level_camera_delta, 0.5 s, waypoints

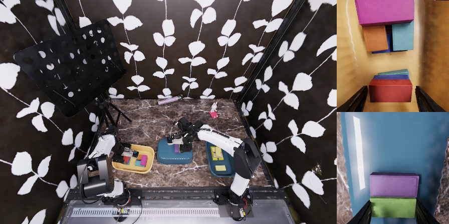R 97 809 362, -24 97 0, 0 0 100, 59. L -251 851 312, 20 98 -4, -23 1 -97, 75. Camera 899, 1 78 62, 100 -2 0

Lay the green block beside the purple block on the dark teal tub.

R500502500500501500492 L500499501500500500478
